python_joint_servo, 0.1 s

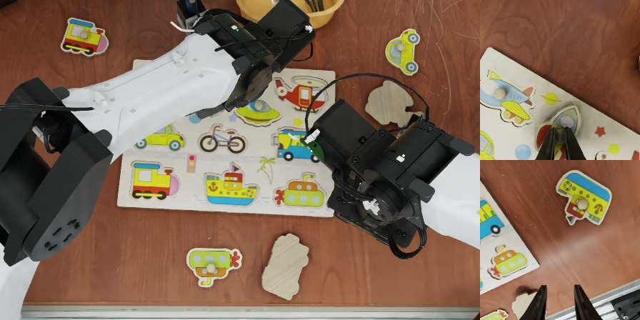R joints 45 79 52 -61 7 74, 171 -165 72, 9 -7 -99, -50 -87 1, 30. L joints -45 126 96 -53 -25 -71, 367 35 33, 38 21 -90, 47 -88 -1, 11. Camera -2 5 850, 30 -1 -96, 0 -100 1
right.servo_j([0.781, 1.370, 0.904, -1.073, 0.116, 1.297])
right.gripper.move(0.030)
left.servo_j([-0.794, 2.197, 1.680, -0.919, -0.440, -1.244])
left.gripper.move(0.011)

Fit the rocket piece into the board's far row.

right.servo_j([0.781, 1.370, 0.903, -1.069, 0.116, 1.296])
left.servo_j([-0.798, 2.191, 1.667, -0.915, -0.436, -1.249])
left.gripper.move(0.000)
